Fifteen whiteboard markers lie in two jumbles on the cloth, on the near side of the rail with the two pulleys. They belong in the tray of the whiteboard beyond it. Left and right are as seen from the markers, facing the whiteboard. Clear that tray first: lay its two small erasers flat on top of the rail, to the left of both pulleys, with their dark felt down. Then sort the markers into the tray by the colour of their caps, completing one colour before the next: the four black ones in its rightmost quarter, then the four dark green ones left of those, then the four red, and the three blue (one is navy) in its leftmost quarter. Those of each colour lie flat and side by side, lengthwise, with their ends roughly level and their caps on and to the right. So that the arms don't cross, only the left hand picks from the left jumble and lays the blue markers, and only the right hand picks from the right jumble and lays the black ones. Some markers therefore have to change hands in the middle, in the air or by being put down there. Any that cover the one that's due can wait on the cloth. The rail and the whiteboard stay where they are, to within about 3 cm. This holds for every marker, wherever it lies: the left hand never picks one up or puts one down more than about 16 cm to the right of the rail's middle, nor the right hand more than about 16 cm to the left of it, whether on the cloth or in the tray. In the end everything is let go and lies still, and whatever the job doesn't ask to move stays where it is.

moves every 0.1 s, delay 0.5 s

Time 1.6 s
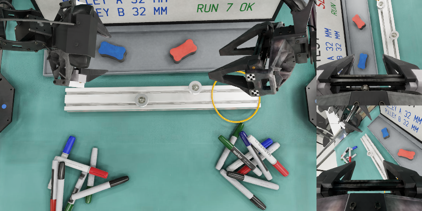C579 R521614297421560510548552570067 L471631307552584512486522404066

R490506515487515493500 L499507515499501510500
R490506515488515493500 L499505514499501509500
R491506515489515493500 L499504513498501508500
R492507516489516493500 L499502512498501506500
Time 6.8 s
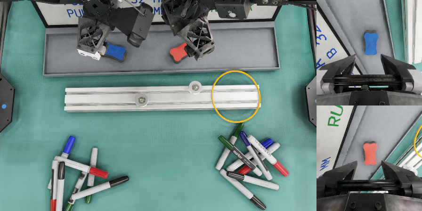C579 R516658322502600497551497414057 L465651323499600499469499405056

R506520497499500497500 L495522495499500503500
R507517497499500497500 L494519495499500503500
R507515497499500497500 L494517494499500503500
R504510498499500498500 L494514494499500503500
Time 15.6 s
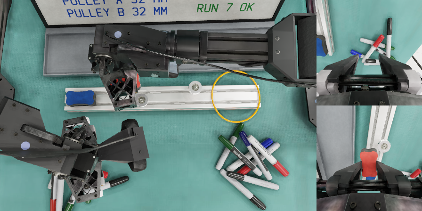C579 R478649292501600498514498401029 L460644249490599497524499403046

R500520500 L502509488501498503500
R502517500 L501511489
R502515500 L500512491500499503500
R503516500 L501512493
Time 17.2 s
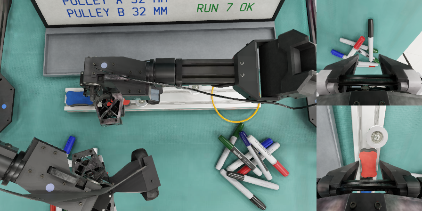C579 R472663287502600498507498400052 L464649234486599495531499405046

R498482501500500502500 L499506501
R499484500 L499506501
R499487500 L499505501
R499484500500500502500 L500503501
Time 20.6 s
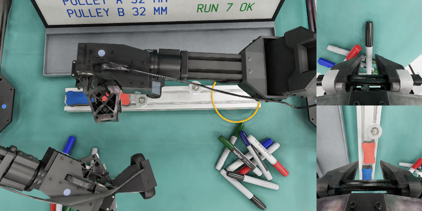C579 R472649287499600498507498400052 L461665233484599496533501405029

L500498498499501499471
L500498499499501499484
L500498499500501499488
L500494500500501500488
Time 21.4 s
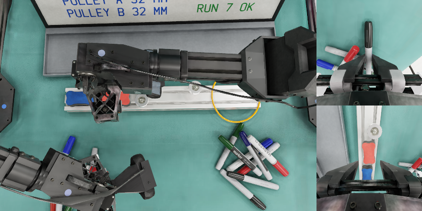C579 R472649287499600498507498400052 L461665232484599495533501405012

L506458500503501484490
L503470500502501488490
L499485501501501494490
L498495502
L497497502
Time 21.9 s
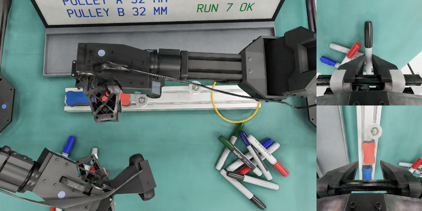C579 R472649287499600498507498400052 L463657233492600499533502406012

L497497501
L497496501
L498497500
L498498500
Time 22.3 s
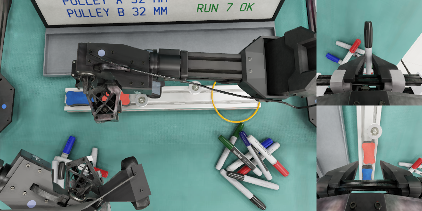C579 R472649287499600498507498400052 L464652232499600500532500405012

L499499500
hold
hold
hold
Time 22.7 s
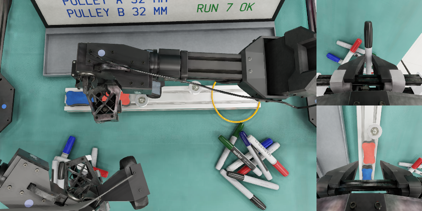C579 R472649287499600498507498400052 L463651233500600500532500405012

R500501501500481500494
R500501500500461500494
R500501500501450500500
R500501501501448500500
R510501494501459498500
R519501489501470496500
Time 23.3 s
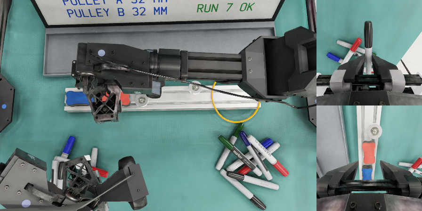C579 R472649287500600498522498402049 L463651233500600500532500405012

R527497483502477497500
R531494478502477499500
R533493475502476500500
R534495475502476500500
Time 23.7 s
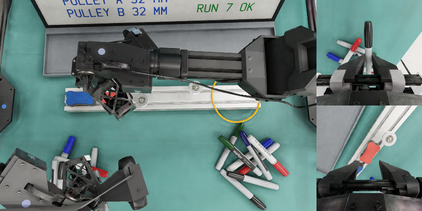C579 R473650287502600498569497428047 L463651233500600500532500405012

R535497477503477500500
R535498477503477500500
R536499477503476500500
R535499477502476500500
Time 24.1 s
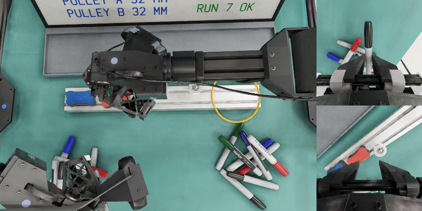C579 R483650283505600499586495449047 L463651233500600500532500405012

R535500478502477500500
R536501479503477499500
R536501479503477500500
R536501478503476500500
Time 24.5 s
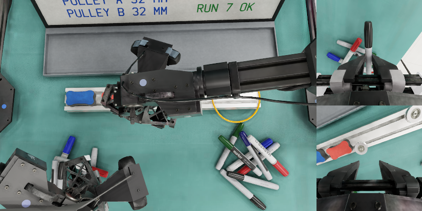C579 R496649275505600503598496479047 L463651233500600500532500405012

R536502478502476500500
R536503479502476500500
R536504480503477500500
R536504480503477500500
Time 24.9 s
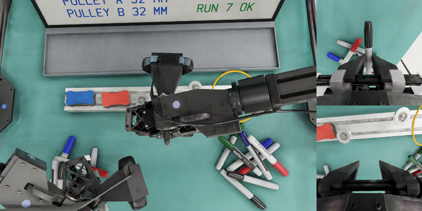C579 R506648270503600506600497502047 L463651233500600500532500405012

R536504479503476500500
R537504479503476500500
R537505479503476500500
R537506480503476500500
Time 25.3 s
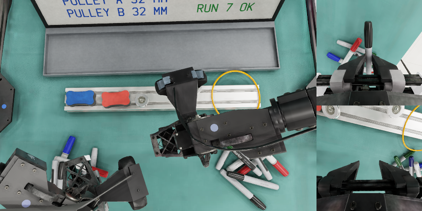C579 R517648263500600508595498530047 L463651233500600500532500405012

R536506481503476500500
R536506480502476500500
R533506483502478500500 L512500510500502501490
R530507485502481500500 L524500518500505501490
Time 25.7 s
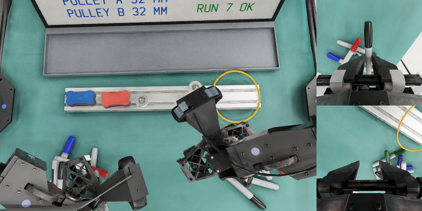C579 R528647256496599510583498555047 L463651233500600500532500405012

R526507488502484500500 L532500525500505501490
R525508489502484500500 L535502528500504502490
R525509489502484500500 L535503528500504502490
R525510488503484500500 L536503527500505502490
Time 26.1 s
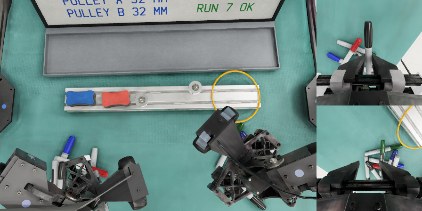C579 R539647249492599509565499576047 L463651233500600500530500405012

R519509492503488499500 L527503520500503501490
R515514494502488499500 L527503520500503501490
R513520496502487499500 L530502522500504501490
R514524496502485500500 L535502527500505502490
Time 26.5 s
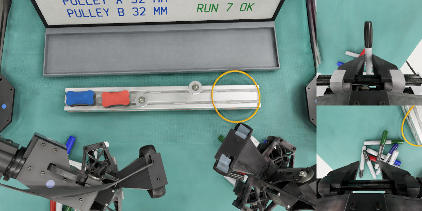C579 R547647244488599508549499587047 L475650242499600500522500403012

R513521496503488499500 L527503522500503501490
R510515498503493499500 L527503522500503501490
R506512502503497498500 L530502523500504501490
R505511503502498498500 L535501526500505501490
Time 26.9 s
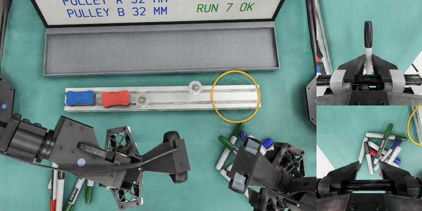C579 R550649242486599506538499592047 L483650248498600500517500401012

R506511503502499497500 L527502523
R505511503503499497500 L524512521500503501490
R504509502502499498500 L524522520500505502490
R503505501 L524526520500506502490
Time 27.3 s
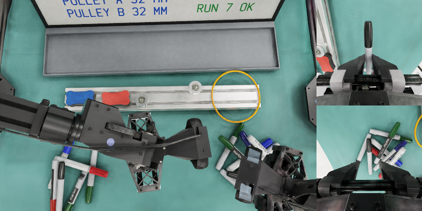C579 R552651240484599505529500596047 L492650255496600499511500401012

R502503500 L516531516500504502490
L508535511
L504531504
L501525502500501501490
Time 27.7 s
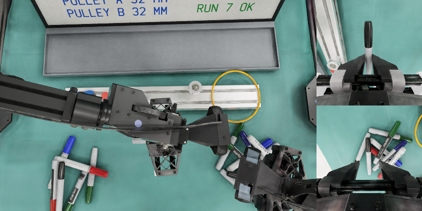C579 R552653241485599506529498596047 L500653262495600500506500400012

L498520502
L498516502
L498513502
L499511502
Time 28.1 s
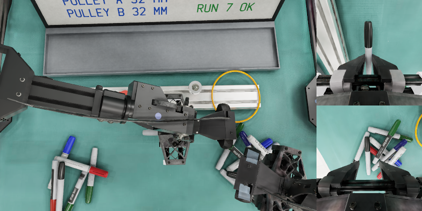C579 R553654241486599507528498596047 L504663266494600500502500400012

L498509502
L498508502
L498506502500500501490
L499503502
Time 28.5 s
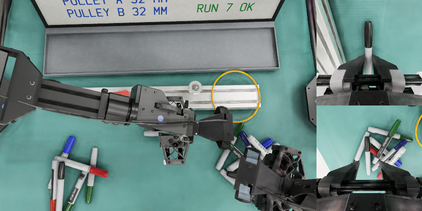C579 R553654241486599507528498596047 L504667266493600500502500400012

L499501502500500500516
L500500502500500500516
L500496502500500500513
L501492502
L502482502
